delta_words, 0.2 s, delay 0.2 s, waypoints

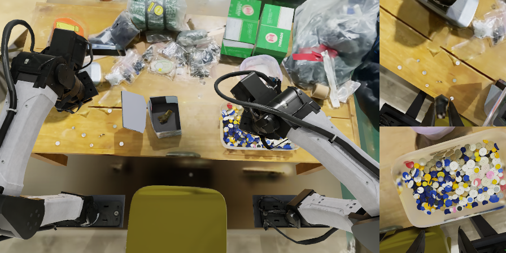R 182 691 235, 8 96 25, 96 0 -29, 36. L -291 655 296, -19 95 23, 86 5 51, 14. Camera 851, 0 95 32, 100 0 0

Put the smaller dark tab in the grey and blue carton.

R right 1 tipaway 0 close 1 L right 130 down 26 away 10 tipnear 3 cw 8 tipright 3 close 14
